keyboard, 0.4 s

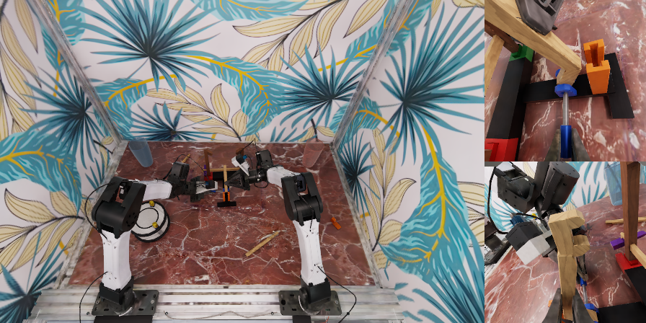R -46 811 539, -97 17 -15, -8 36 93, 11. L -119 877 533, 76 60 26, 6 33 -94, 10. Camera 911, 2 78 63, 100 -2 0

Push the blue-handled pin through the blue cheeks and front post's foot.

R> x11 L> d7 i1 x10
